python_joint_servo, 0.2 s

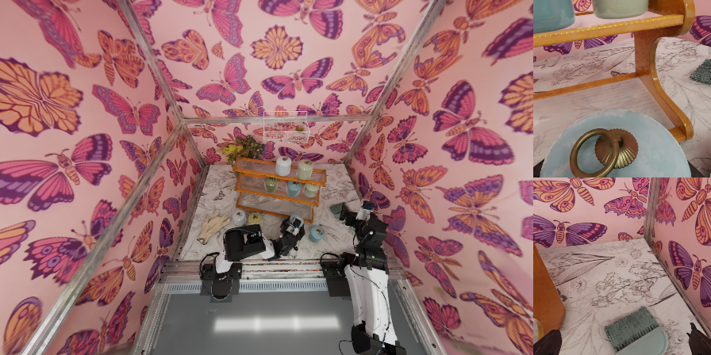R joints -14 16 25 -24 -1 0, 225 -354 226, 94 -20 -26, -21 -98 0, 94. L joints -76 114 39 60 -46 -4, 220 -87 88, 86 -48 -19, -50 -86 -12, 79. Camera -114 70 893, 63 0 -77, -1 -100 -1
right.servo_j([-0.241, 0.272, 0.431, -0.422, -0.024, -0.005])
right.gripper.move(0.094)
left.servo_j([-1.331, 1.993, 0.679, 1.046, -0.799, -0.072])
left.gripper.move(0.079)

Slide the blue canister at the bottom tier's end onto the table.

left.servo_j([-1.404, 2.015, 0.627, 1.172, -0.868, -0.136])
left.gripper.move(0.062)
